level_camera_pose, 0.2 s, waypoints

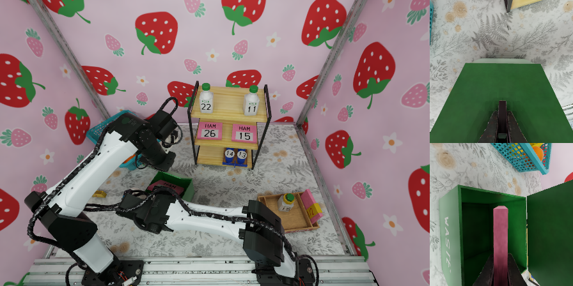R -194 627 279, -17 67 72, 29 -67 68, 12. L -180 553 340, 5 99 16, 93 1 -35, 9. Camera 791, 0 77 63, 100 0 0
R451657320483567572529433568012 L455638335505599516593501465009

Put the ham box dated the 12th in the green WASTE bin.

R451661321488567573529432567000 L455638335506599516594501465002
